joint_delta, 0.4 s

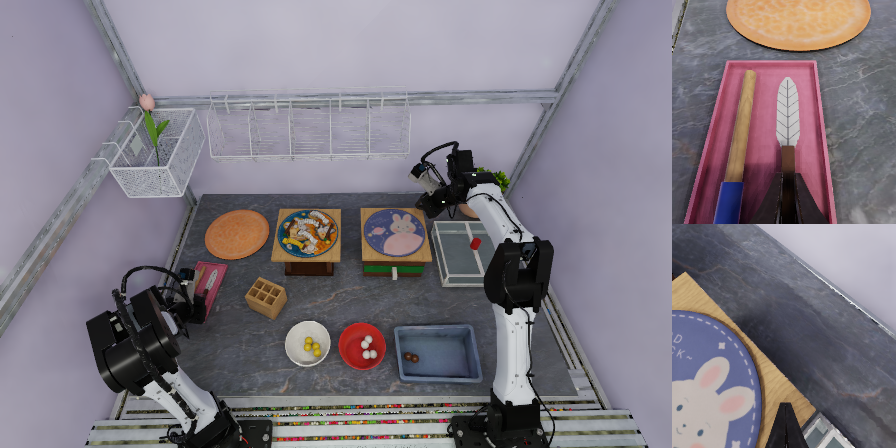R joints 3 133 127 -52 -24 -33, 569 -201 153, 46 44 -77, 69 -73 -1, 0. L joints 37 102 34 19 35 32, 348 442 19, 77 -13 -63, -16 -99 2, 9. Camera -113 52 887, 64 0 -77, -2 -100 -1

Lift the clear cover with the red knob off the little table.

R502499458537501499500 L500500500500500500491
